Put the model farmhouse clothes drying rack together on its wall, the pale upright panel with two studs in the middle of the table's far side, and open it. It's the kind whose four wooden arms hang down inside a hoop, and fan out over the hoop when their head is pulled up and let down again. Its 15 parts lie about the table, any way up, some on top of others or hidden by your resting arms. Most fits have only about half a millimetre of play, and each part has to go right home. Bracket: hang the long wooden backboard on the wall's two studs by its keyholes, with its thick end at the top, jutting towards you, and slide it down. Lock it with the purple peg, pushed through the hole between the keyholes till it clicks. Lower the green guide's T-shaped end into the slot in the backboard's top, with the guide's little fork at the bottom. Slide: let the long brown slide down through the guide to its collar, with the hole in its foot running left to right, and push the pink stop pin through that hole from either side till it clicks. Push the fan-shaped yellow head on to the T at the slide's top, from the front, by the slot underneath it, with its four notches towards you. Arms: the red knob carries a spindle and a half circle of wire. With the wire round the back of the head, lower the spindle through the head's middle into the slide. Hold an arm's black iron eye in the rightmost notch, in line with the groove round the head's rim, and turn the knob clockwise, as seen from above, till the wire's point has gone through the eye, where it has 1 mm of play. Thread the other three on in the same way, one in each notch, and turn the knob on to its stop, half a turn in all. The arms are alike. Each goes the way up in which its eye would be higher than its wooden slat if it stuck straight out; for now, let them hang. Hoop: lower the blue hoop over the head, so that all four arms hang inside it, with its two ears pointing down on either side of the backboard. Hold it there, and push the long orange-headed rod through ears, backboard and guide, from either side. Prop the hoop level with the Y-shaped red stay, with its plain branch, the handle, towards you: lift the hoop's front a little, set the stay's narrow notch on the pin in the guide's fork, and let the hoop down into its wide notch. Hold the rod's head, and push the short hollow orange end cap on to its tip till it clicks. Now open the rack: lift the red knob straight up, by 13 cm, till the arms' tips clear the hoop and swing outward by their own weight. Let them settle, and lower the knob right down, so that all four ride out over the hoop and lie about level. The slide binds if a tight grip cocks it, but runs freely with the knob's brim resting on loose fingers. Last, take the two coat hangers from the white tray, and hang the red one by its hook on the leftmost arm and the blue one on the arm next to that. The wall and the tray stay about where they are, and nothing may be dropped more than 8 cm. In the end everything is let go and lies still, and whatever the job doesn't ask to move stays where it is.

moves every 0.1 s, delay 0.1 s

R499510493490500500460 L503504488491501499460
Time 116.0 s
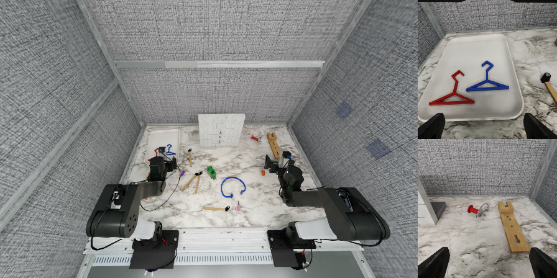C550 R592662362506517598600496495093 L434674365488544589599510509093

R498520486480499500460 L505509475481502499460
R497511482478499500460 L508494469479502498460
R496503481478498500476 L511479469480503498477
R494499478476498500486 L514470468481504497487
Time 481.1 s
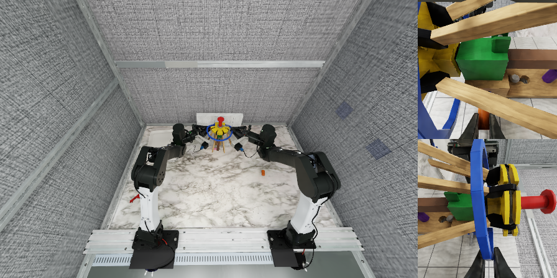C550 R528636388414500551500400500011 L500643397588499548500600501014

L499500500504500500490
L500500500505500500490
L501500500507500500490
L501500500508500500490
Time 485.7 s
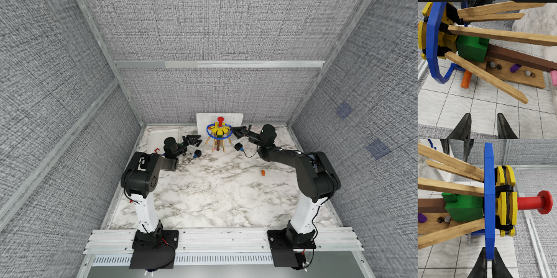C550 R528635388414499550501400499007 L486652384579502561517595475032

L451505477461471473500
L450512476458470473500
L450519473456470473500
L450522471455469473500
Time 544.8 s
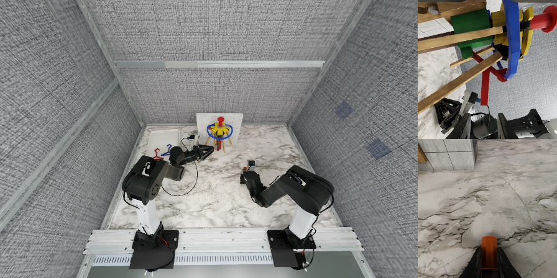C550 R555691356500548588600500500018 L505645361594490532497403476032

R501501499
hold
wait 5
R497489501500495497490 L498499500515498507493
R493478503500490494490 L496498500531496514493
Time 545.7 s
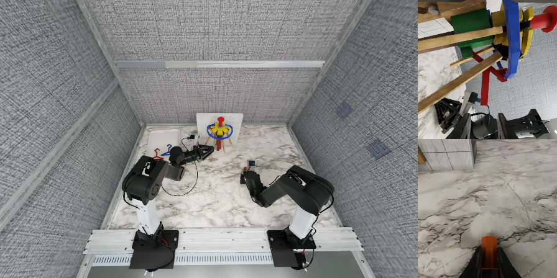C550 R555691356501548588600500499018 L505646361594490532499404473030

R483456517508479490490 L493494499543494518500
R472437532517469488490 L491491499550493520500
R470434546524462483490 L491491498552493521500
R469436550528456478490 L491492499552493522500
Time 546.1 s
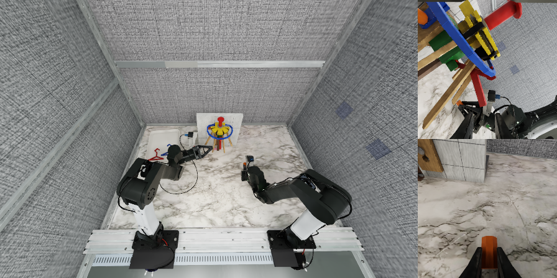C550 R553682361491545589598490515018 L502642361594491534514422439026

R470434551534455475490 L491492498552493522500
R470432550538454473490 L491493498552493522500
R471435542543457471490 L491493498552493522500
R472436534547460470490 L491493498552493522500
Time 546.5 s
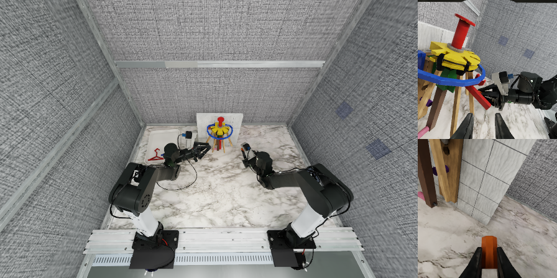C550 R549664381464525590580458544018 L499637361593492536533474409026

R472447522549465470490 L490492500553493522500
R473454514551468470490 L490492501553493522500
R474462508551471470490 L488494508553492521500
R476465505551473471490 L486495515553492520500
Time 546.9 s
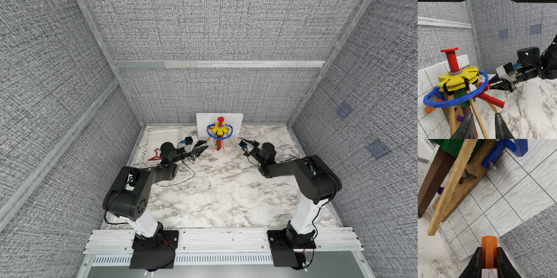C550 R544657388444508583553427543018 L496634361592491538539523411026

R479466504550475472490 L482498529554491520500
R481469503548476473490 L480502542555490520500
R483472502546478475490 L481512551553489521500
R485477501543479476490 L482519553551488523500
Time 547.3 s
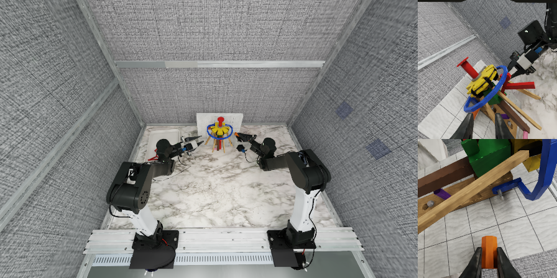C550 R539651393427495568523404518018 L490633370590488541537572441026

R487481501539482479490 L493521549550489525500
R490484501534484482490 L502522546549488527500
R491488500526488487490 L514521538544490526500
R492493500519492491490 L520523534538490524500
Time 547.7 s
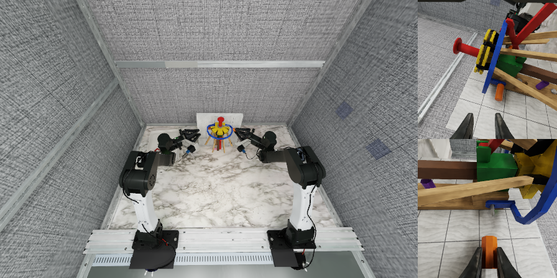C550 R536644396415489552503401484018 L486638386588487545517598495026

R491498498512494494490 L523522525527493519500
R490500498508496496490 L522521518517495513500
R489500497506497498490 L514519513508497508500
R489500497505497498490 L508517511502497504500
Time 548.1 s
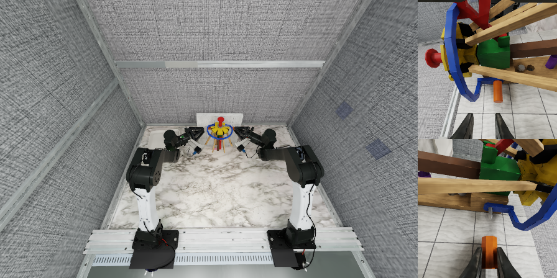C550 R535644396414489549500403477018 L492640390588488545501597523026

R489499497505497499490 L505515510498498502500
R491499498504497499490 L505514508496498501500
R494498499504498499490 L505514508495499500500
R495498499504498499490 L505513507495499500500
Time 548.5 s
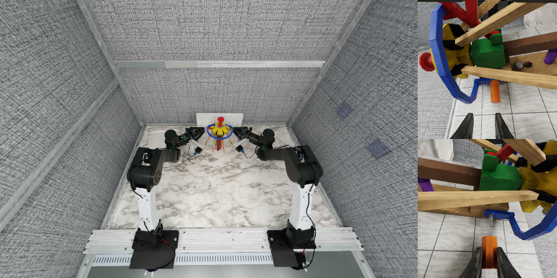C550 R533644396413489548500403477018 L492641391588489546499597525026

R496498499504498500490 L504512506496500500500
R496498499505498500490 L503508503497500500500
R496497499505498500490 L501503502
R496497498505498500490
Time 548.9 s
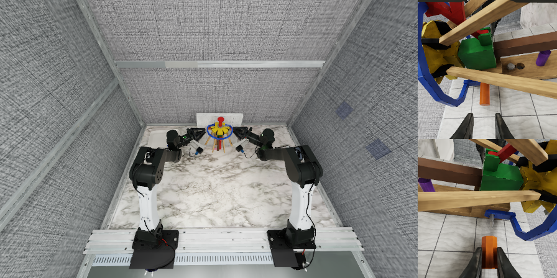C550 R532644396413489548499403477018 L493644393588491547499598522026

R496496498505499500490
R497496497504499500490
R499497498503499500490
hold
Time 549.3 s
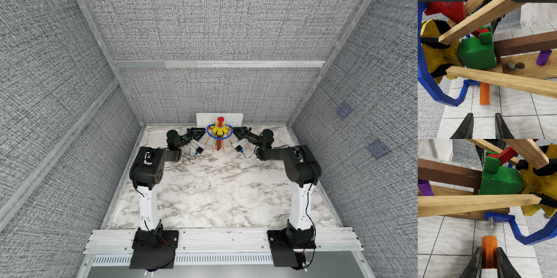C550 R531644396412488546500403474018 L493644393588491547499598522026

hold
hold
hold
hold
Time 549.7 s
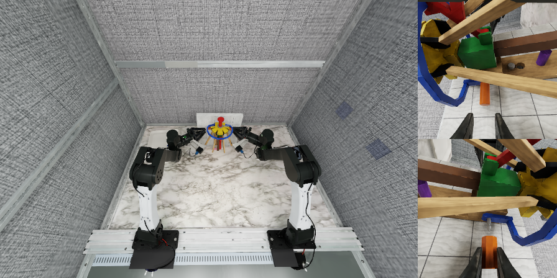C550 R531643396412487546500404473018 L493644393588491547499598522026

L505500503
L510500507499500500500
L515499509
L517499509
L514500508
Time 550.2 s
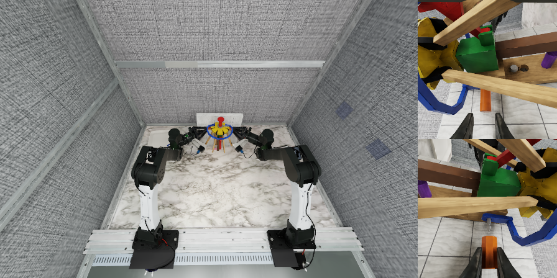C550 R531643395412487546500404473018 L497643395588490546499598522026

L511501508499499500500
L507502506
L506502505
L503502503
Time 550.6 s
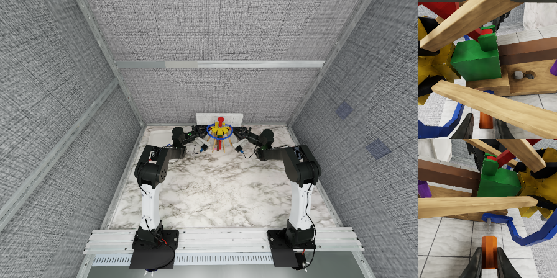C550 R531643395412487546500404473018 L501643396588490546500598522026

L502501502
L500501502
hold
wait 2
L500500501501500500474
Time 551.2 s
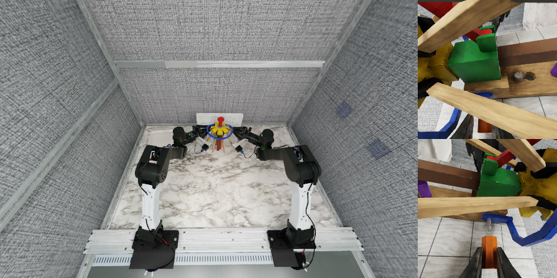C550 R531643395412487546500404473018 L501643397588490546500598521026

L500500501501500500474
L501500500501500500487
L500500500501500500487
L500500500501500500487
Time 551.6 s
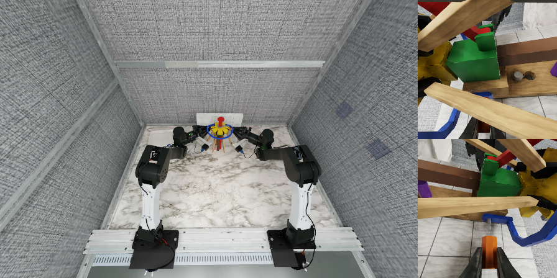C550 R531643396412487546500404473018 L501643397588490546500598521014

hold
hold
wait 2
R498500500
R497500500
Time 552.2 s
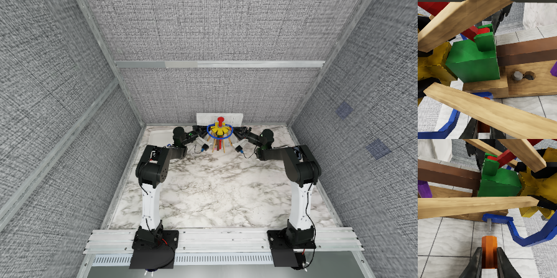C550 R531644396412488546500404474018 L501643397588490546500598522014

R496500500
R496500501
R496500501
R496500501
R497499501
R498498501
R498498501
R498498501
R498498501
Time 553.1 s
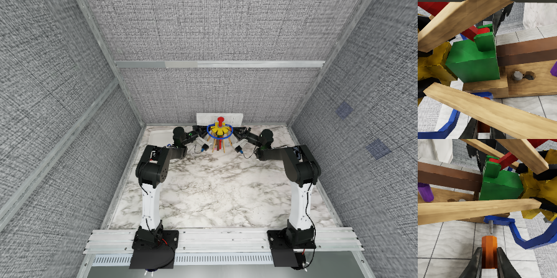C550 R530644395412488546500403474018 L501643397588490546500598522014

R499498501
R500498501
hold
hold
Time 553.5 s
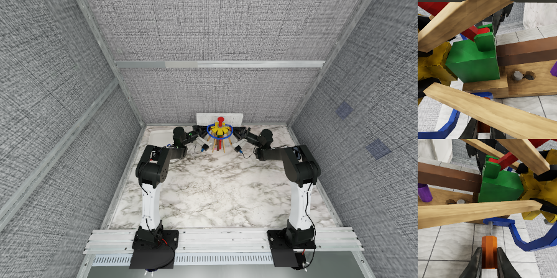C550 R530644396412488546500404474018 L501643397588490546500598522014

hold
hold
R499500500
R498500500
R498500500
R498500500
R498501500
hold
R498501500
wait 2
R499500500
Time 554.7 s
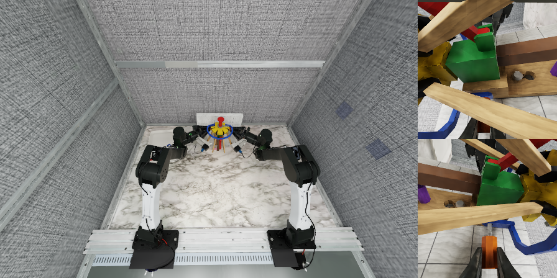C550 R529644396412488546500404474018 L501643397588490546500598522014

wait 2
R498500500
hold
R497500500
R497500500
R497500500
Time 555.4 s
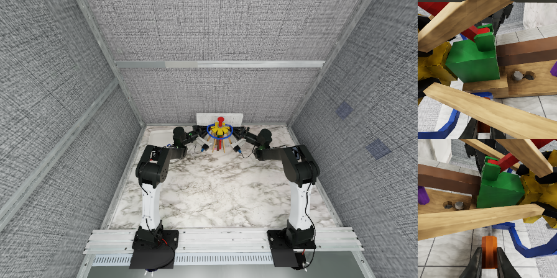C550 R528643396412487546500404473018 L501643397588490546500598522014

R498501500
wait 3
R496501499 L501500500
R493501499 L502500500
R491501499 L503500500
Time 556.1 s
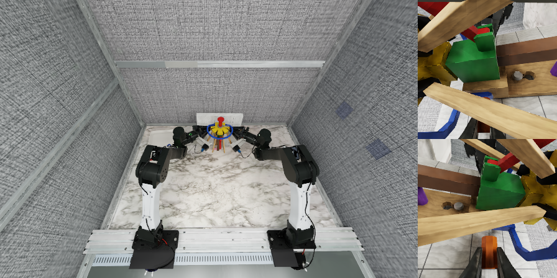C550 R528643396412487546500404473018 L501643397588490546500598522014

R490501500 L503500500
R491501500 L504500500
R490502499 L505500500
R492502499 L505500499
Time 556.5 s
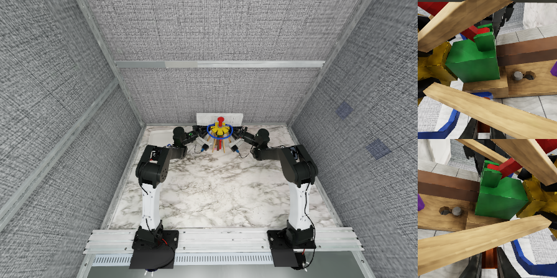C550 R525643396412487546500404473018 L501643397588490546500598522014

R495502499 L506501499
R496502499 L506500499
R496502499 L506500499
R496502499 L506501499
R496502499 L506501499
R496502498 L506500499
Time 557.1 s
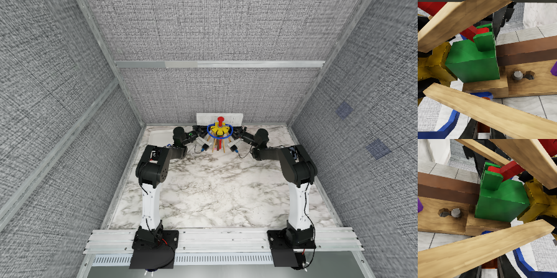C550 R525643396413487547500404473018 L501643397588490547500598522014

R496502498 L505500499
R496502498 L505500499
R496502498 L505501499
R496502498 L505500499
R497501498 L505500499
R497501498 L505500499
R497501498 L505500499
R497502498 L505500499
R497501499 L505501499
R497501498 L505501499
R497501499 L505501499
R497501499499499500514 L505501499499500500514
R497501499499499500510 L505500499499500500510
R497501498499499500508 L505501499499500500508
R507498502 L496501501
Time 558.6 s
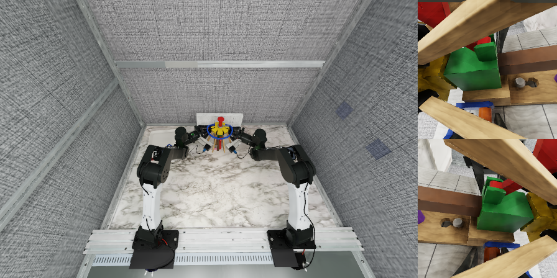C550 R521645395412488545500403475027 L505643397588489547500598522024

R511496504 L492502501
R511496503 L492502501
R508496502 L493501500
R507496502 L494501500
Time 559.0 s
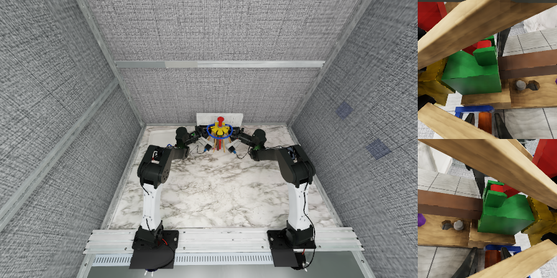C550 R521645395411489545500403475027 L505643397588490547500598522024

R505496501 L495500500
R503496500 L496500500
R501497500
R501497500
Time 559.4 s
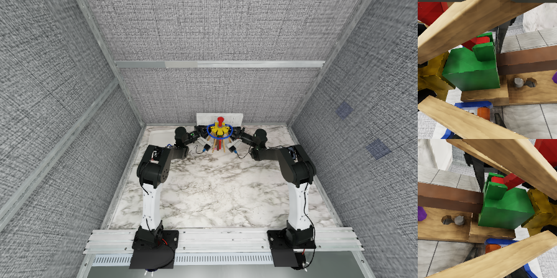C550 R523645396412488545500403475027 L503643397588490546500598521024

R501497499
R501498499
R500498500
hold
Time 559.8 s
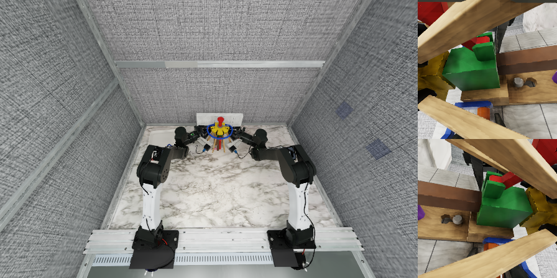C550 R523644396412488545500403474027 L503643397588490546500598521024

hold
hold
hold
hold
L500498500
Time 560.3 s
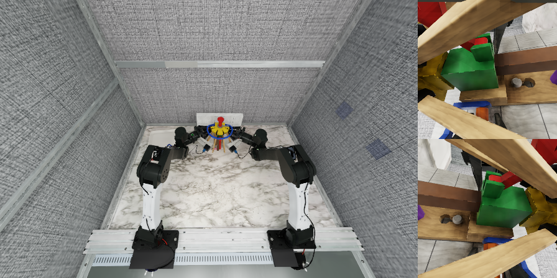C550 R523644396412488545500403474027 L503644397588491546500598521024

L500498500
R508499494501499500500 L492497494502501500500
R516499488502498500500 L485497488502502500500
R527503483497498501500 L475499484497501498500
R533503481493498502500 L470499482491501497500
R538493481481499505500 L470491480478499491508
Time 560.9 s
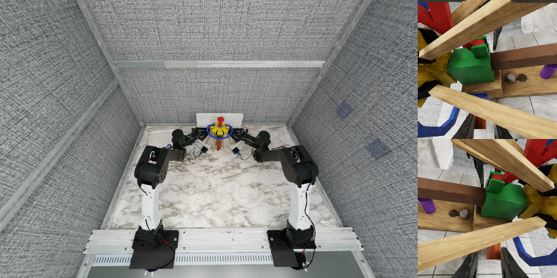C550 R530647392412489546500402478027 L497647393588492547500598518024

R540482480472500509500 L475478478469498486508
R542461476463501514500 L483458471461498480505
R544450473457502517500 L487447467455497476500
R540457469451504520500 L488446469451495472500
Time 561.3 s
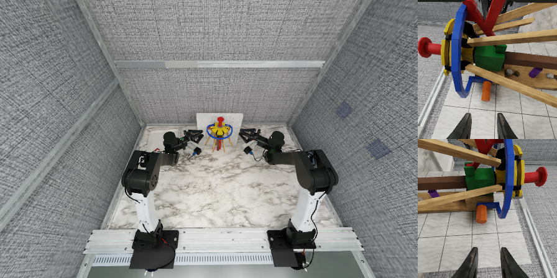C550 R545635386415492552511401504027 L490638384586495551514598487031

R534471466447504522500 L487452473448492470500
R523499464441504525500 L490464484448490468500
R515517463438504526500 L494473491448488465500
R510528465436508527500 L501483501449486463500
